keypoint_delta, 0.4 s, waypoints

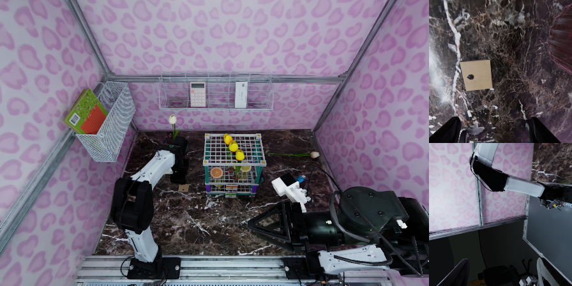R 87 410 105, -93 37 7, 37 93 -3, 67. L -163 794 442, 3 99 13, 10 -13 99, 66. Camera 886, -1 77 63, 100 1 0

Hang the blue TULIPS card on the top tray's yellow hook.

R502502498498500506505507504 L496527499490511480501492469
